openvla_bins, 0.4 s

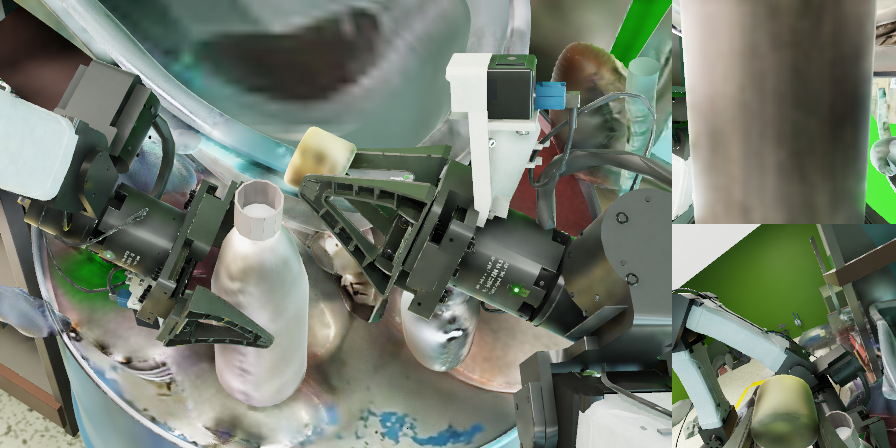R -5 -27 585, -91 -42 5, 24 -43 87, 37. L -49 55 760, 88 43 19, 25 -76 60, 75. Camera 784, 10 -58 -81

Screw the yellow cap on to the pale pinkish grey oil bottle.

128 128 128 128 128 128 0 128 127 127 128 128 129 97
